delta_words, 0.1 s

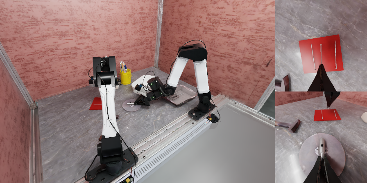R -10 538 674, -85 53 1, 2 1 100, 11. L -236 504 711, -39 92 -4, 11 9 99, 1. Camera 561, 0 55 84, 100 0 0

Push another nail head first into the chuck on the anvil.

R right 0 tipaway 0 close 11 L right 17 near 6 tipnear 6 cw 25 tipright 10 close 1
